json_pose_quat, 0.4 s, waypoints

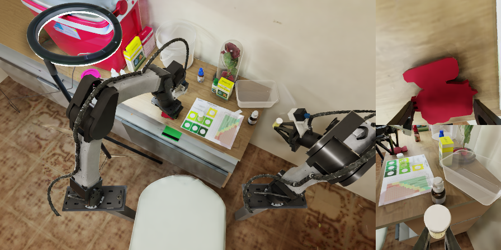R 222 -340 86, 64 66 -40, 71 -71 -4, 19. L 333 59 21, 8 -6 -99, -65 -76 -1, 71. Camera -147 -20 827, 46 1 -89, -1 -100 -1
{"right": {"position": [0.222, -0.340, 0.086], "rotation": [0.223, -0.777, -0.312, -0.499], "gripper": 0.019}, "left": {"position": [0.333, 0.059, 0.021], "rotation": [0.013, 0.936, -0.349, 0.048], "gripper": 0.071}}

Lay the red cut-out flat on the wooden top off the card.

{"right": {"gripper": 0.005}, "left": {"position": [0.335, 0.059, 0.015], "rotation": [0.016, 0.933, -0.357, 0.040], "gripper": 0.056}}
